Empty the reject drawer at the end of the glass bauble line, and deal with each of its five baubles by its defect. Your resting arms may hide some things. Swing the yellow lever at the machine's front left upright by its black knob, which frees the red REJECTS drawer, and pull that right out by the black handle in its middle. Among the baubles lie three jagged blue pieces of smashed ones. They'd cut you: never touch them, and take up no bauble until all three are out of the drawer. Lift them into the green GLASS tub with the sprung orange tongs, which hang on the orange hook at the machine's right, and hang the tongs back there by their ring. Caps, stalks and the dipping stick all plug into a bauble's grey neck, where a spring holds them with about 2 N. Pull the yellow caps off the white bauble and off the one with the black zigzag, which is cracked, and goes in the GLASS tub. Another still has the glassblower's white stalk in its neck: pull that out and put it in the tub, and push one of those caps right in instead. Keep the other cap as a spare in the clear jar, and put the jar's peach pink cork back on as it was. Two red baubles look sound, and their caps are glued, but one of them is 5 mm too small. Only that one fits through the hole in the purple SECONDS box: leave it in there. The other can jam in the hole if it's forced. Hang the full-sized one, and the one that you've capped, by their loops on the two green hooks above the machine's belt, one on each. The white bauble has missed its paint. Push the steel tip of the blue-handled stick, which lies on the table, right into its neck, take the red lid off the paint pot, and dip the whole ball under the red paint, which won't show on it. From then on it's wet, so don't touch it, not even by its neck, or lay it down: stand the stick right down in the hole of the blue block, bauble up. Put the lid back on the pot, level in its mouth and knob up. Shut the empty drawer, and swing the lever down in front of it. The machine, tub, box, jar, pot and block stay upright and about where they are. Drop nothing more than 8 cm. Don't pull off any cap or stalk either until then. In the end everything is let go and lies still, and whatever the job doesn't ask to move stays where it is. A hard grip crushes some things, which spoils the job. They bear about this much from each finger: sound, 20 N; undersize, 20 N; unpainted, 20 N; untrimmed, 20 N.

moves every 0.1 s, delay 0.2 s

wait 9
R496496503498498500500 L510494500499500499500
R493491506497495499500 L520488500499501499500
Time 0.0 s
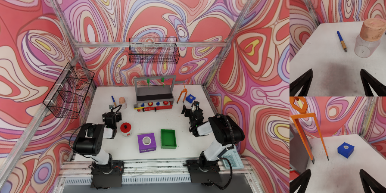C550 R591700388513521597599506486095 L434706377477542587597513520096

R488484511495492498488 L531482501498501498495
R484474516496490498488 L536476503499499497495
R481474517494488498493 L535477502498497496495
R480481515492487497491 L534485499496496496495
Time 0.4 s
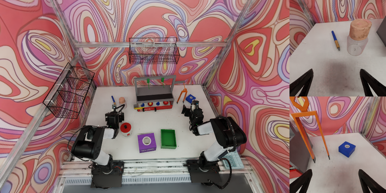C550 R590699389510524596599505489087 L442704377481544588598512515093

R480486513490487497491 L533491497495495497495
R480487512489487496495 L534493497495495497495
R485490507492490497500 L520495498496495498495
R488490505494491498500 L520498499496494498495
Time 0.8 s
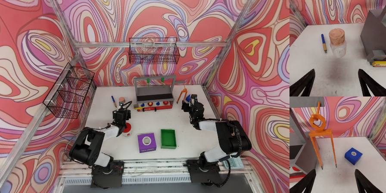C550 R585692395501530595600503499076 L457698378486547587599508511086

R490492503495492498500 L524502498495495498495
R489487505497493498500 L535501499495496498495
R491484505500494499500 L525498500497496498495
R494484504501496499500 L523500500498495498495
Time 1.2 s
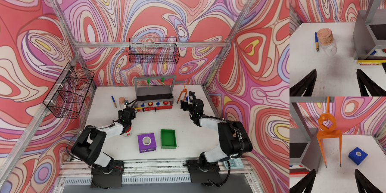C550 R582692396494538592600501506076 L468697378488551585599506511080

R496486503502497499500 L525502499497495499495
R496484503503497499500 L535503500497496498495
R497483504504498500500 L526500500498497499495
R497482504504498500500 L521503500498496499495
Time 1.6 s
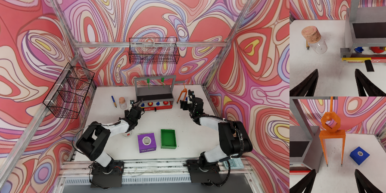C550 R581692396492541591600501508076 L479698378490554584600503509073

R497483504504498500500 L517506500498495499495
R498489502 L521507502498495500495
R499497501 L521506500498497500495
L516504501499496500495
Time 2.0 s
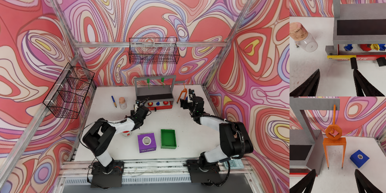C550 R580687397491537592600501510076 L490700378493557582600500508066

R500502500 L506501501500496500495
R501502500 L504501501500496501495
R501502500 L504502501501496501495
L507502502501497501495
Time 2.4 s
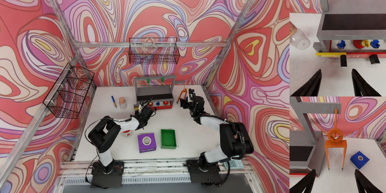C550 R580687397490537592599500510076 L494702378494559581600499508060

L507503502501497501495
L506501502501497501495
L506500502501497501495
L506499502501497501495
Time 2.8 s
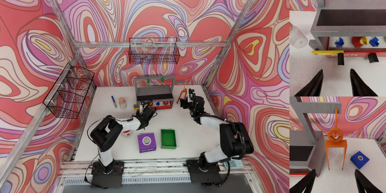C550 R580687397490537592599500510076 L497704377494560580600499508052

L503499502501497501495
L500499502501497502495
L498499502501497502495
L498498502501497502495
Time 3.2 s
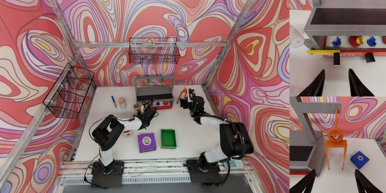C550 R580687397490537592599500510076 L499704378495560580600498508047

L498498502501497502495
L498498502501497502495
L498499501501497502500
hold
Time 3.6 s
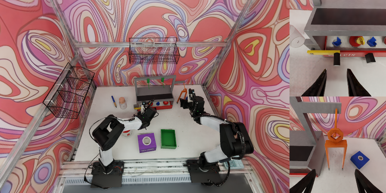C550 R580687397490537592599500511076 L499704378494560580600498509040

hold
hold
hold
hold
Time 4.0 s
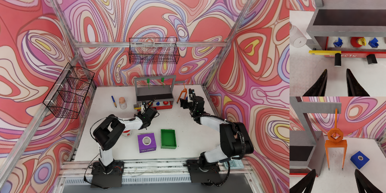C550 R580687397490537592599500511076 L498704378491559580599499511038

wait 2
R499503509500498500500 L501502507500501500500
R498506518500496500500 L501505513500502500500
R496507526500496500500 L500508518
R494503528502496500500 L500510521500503499500
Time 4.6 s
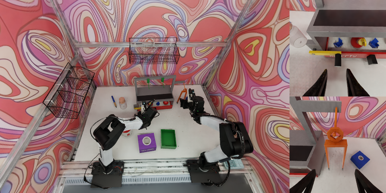C550 R580689399489539591599501511076 L499704379491559580599500511038

R493499526504497500500 L499509521500503498500
R494497524504498500500 L501507520500504498500
R496496516504499500500 L504503514501504498500
R497493510504499500500 L505500509501504498500
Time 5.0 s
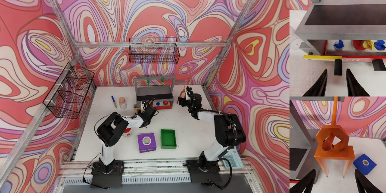C550 R579693406487541590599501514076 L497708383490559580599501512038

R498492504504499500500 L504498506501503498500
R498492503503499500500 L503498505500503498500
R498493503503499500500 L503498504500503498495
R498493503 L502499504500503498495
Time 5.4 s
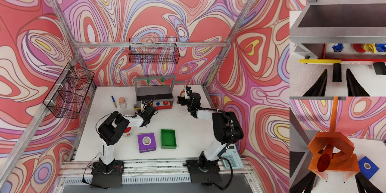C550 R579693408487540591599501514076 L498709385491559580599501511038

R498494503 L501499503500502498495
R499495502 L500499502500501499495
R499497501 L500500501500501499495
L500500500500500500495
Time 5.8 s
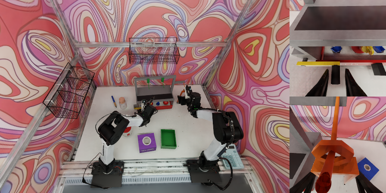C550 R578692409486538591599501515076 L498708386493559581600500509032

L500500500500500500495
L499500499500499500495
L499500499500500500495
L499500499500499500495
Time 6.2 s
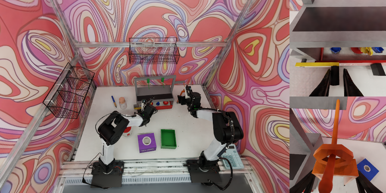C550 R578692409486538592599500515076 L499708386494559581600499508025

L499500499500500500495
L500500499500500500495
L500500499500500500495
L501500499500500499495
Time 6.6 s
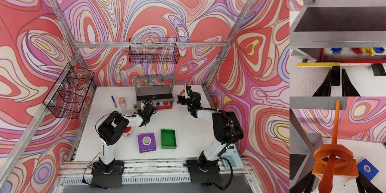C550 R578692409486537592599500515076 L498708386493559581600500509018

L502500499500500499495
L502500499500501499495
L502500499500501499495
L501500499500500499509
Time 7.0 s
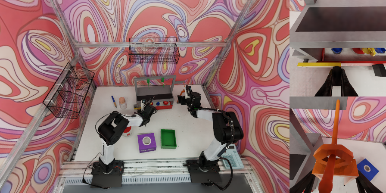C550 R578692409486537592599500515076 L498708386493559581600500509016

hold
hold
hold
hold
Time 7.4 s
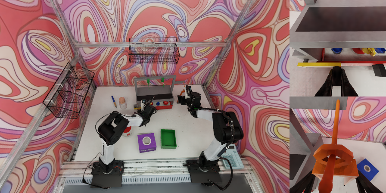C550 R578692409486537592599500515076 L498708386493559581600500509016

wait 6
L499494500500500497500
L499488500500500493500
L496478499501501486500
L494469499502501481500
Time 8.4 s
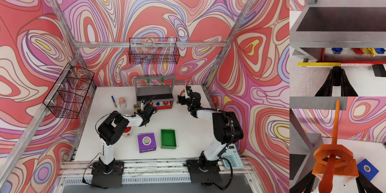C550 R578692409486537592599500515076 L498708386494559581599497510016

L488464498503501479500
L482463498503500479500
L476468498503500479500
L472474498502499480500
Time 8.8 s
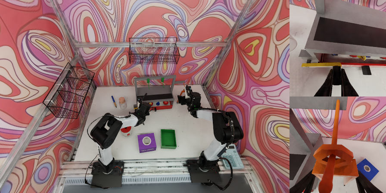C550 R578692409486537592599500515076 L495699386509557581596473508017

L469481498502499480500
L467488498502499481500
L471495498501499484500
L476500499500500487500
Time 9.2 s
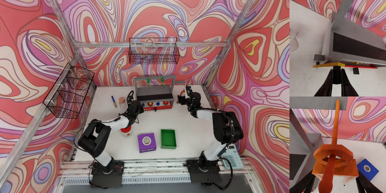C550 R578692409486537592599500515076 L486691385522551583586450507016

L486504500499500493500
L491505500
L493505500
L493505500
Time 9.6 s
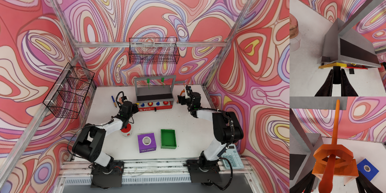C550 R578692409486538592599500515075 L481690384529547584579439506016

L493505501
L493505501
L493505500499498502520
L494505500499498502520
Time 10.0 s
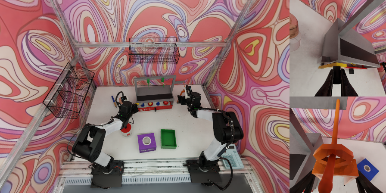C550 R578692409486538592599500515075 L481690384529547583579439506016

L496503501499499502511
hold
L501498502
L501498502
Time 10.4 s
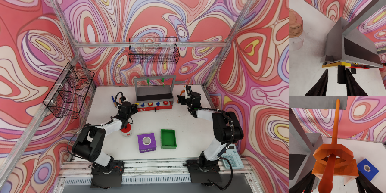C550 R578692409486538592599500515075 L480692384528548583580440508035

L497493492
L494487482
L499490469500500505500
L507496459499500510500
L511505464497501511500
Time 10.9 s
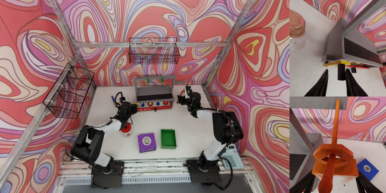C550 R578692409486538592599500515075 L478690382527548583580441508035

L519516475495500514500
L523521486495498517500
L526521493496498517500
L532516500497498516500
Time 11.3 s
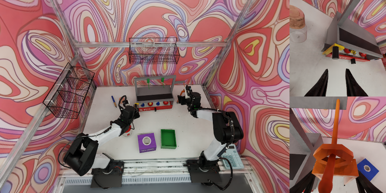C550 R578692409486538592599500515075 L485692371522554581588452508035

L531511505499497516500
L535510507499497516500
L536512508498498515500
L534514509498497515500
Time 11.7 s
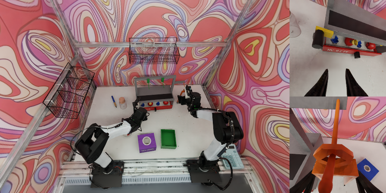C550 R578692409486538592599500515075 L498697372514560579595469507035

L533514510498497515500
L521511505498497511500
L520510506498497510500
L517509508498497509500
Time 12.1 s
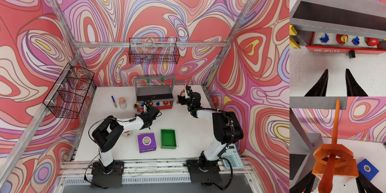C550 R578692409486538592599500515075 L511702376506563577598484506035

L523509510499497508500
L520510507498498507500
L515509503498498507500
L508506501499498505500
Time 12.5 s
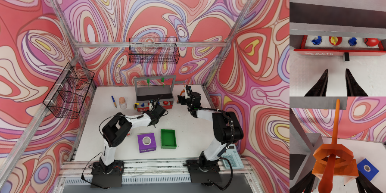C550 R578692409486538592599500515075 L518704380500564576599491507035

L507505500499498504500
L507506500499498503500
L509506502499498503500
L509506502499498503500
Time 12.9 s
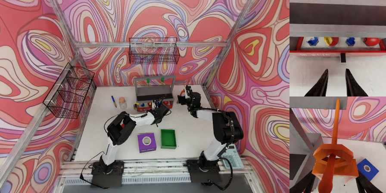C550 R578692409486538592599500515075 L520704381497565576600496508035

L508506501499498503500
L509506501
L508506500
L506505498
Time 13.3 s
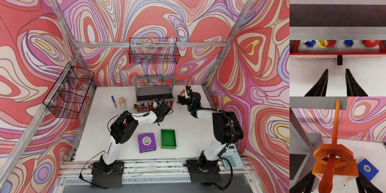C550 R578692409486538592599500515075 L523705383495566575600498508035

L503504497
L502503497
L503503497
L503503497
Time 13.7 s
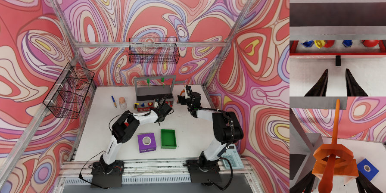C550 R578692409486538592599500515075 L523706384495566575600499508035

L503503498
L501502498
hold
hold
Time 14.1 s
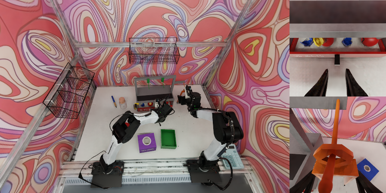C550 R578692409486538592599500515075 L524706383494566575600499509035

hold
hold
hold
R500500500500500500460 L500505507
R500500500500500500460 L499509513
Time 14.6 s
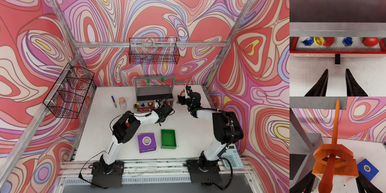C550 R578692409486538592599500515075 L524706383493566575600499510035

R500500500500500500472 L499515520
R500500500500500500491 L499518523
R500500500500500500494 L497516525
R500500500500500500495 L499513523
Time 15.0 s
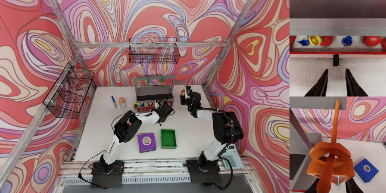C550 R578692409486538592599500515034 L524710386492566575599500510035

R500500500500500500495 L502506516
R500500500500500500495 L504502510500503498500
R500496498500500500505 L504500506500503498500
R500493495 L504500505500503498500
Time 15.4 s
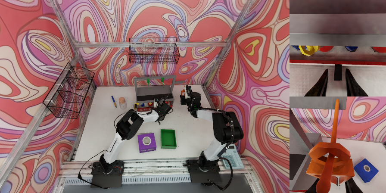C550 R578692409486538592599500515034 L523714390491565575599501511035

R501490489 L503501505499502498495
R502487484 L503501504499502498495
R503486474 L502501504499502499495
R503490465 L500502503499501499495
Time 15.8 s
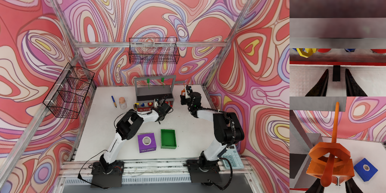C550 R579689408486537592599501515034 L524713391492565575599500510031

R504486460 L500502501499501500495
R504483458 L500501500500500500495
R503487464 L500500500500500500495
R502494468 L500500500500500500495
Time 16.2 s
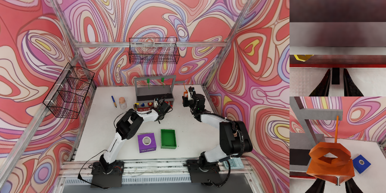C550 R580682397486535593599501514034 L524714391493566575600499509025

R502501471496500499500 L500500500500500500495
R502509478494500499500 L500500500500500500495
R502511486495500499500 L500500500500500500495
R501513492496500499500 L500500500500500500495
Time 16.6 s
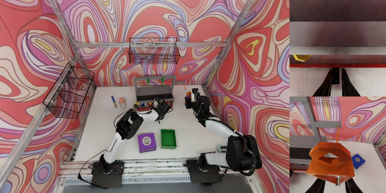C550 R581676389486534593599501514034 L524714391494566575600499509018

R501514495496500499500 L501500499500500500495
R500512495 L502500490496500499495
R501511496 L504500480493500499495
R501509496 L504501466486500499495
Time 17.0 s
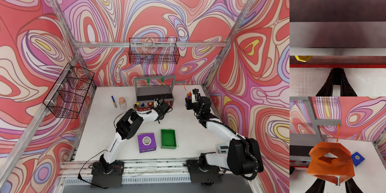C550 R581676388486535592599501514034 L523714392493566575600500510014

R501505498 L503501453481501499495
L504501454482501499509
L504500445479501499500
L504500441477501498500
